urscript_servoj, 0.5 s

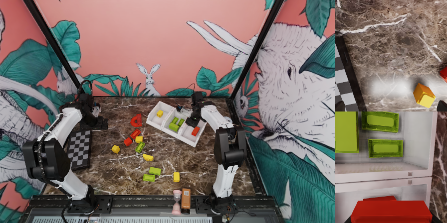R joints 10 109 88 -46 -3 -52, 440 -212 117, 35 12 -93, 84 -48 26, 62. L joints 3 96 82 -63 0 2, 358 324 152, 22 1 -98, 3 -100 0, 91. Camera -118 -61 887, 63 -1 -77, 0 -100 1
servoj([0.1831, 1.9104, 1.5321, -0.8067, -0.0577, -0.9033]) # right
rq_move(81) # right
servoj([0.0586, 1.6824, 1.4365, -1.0921, 0.0004, 0.0317]) # left
rq_move(0) # left

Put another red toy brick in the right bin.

servoj([0.1773, 1.9282, 1.5412, -0.7737, -0.0382, -0.8862]) # right
rq_move(195) # right
